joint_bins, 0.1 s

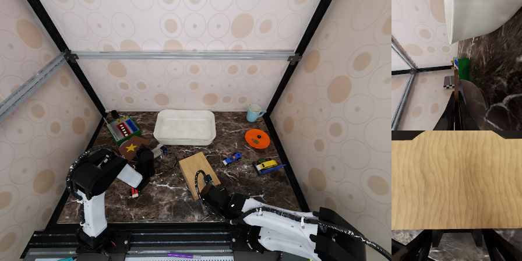R joints 59 64 23 -24 16 28, 164 -134 38, 45 20 -87, 43 -90 1, 83. L joints -28 118 36 67 -50 79, 423 222 79, 91 38 -17, -17 -6 -98, 6. Camera -58 -53 795, 64 -2 -77, -1 -100 1

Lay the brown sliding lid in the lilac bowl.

128 128 128 128 128 128 232 128 128 128 128 128 128 55
